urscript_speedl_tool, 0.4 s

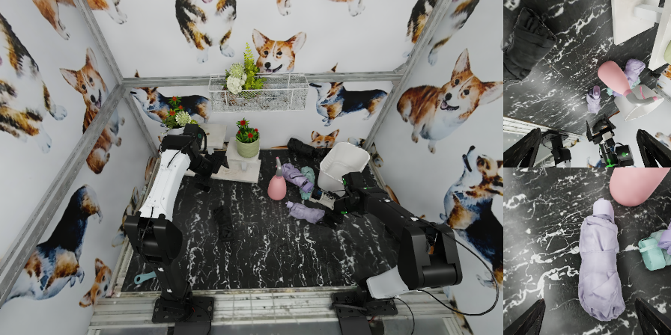R 262 804 438, -51 83 22, 36 -2 93, 90. L -122 642 492, 46 87 19, 40 -39 83, 91. Camera 901, -1 76 65, 100 2 0

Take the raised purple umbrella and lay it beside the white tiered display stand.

speedl(in_tool([-0.023, 0.014, -0.015, 0.00, -0.01, 0.04]), a=5) # right
rq_move(0) # right
speedl(in_tool([0.000, 0.000, 0.000, 0.00, 0.00, 0.00]), a=5) # left
rq_move(0) # left
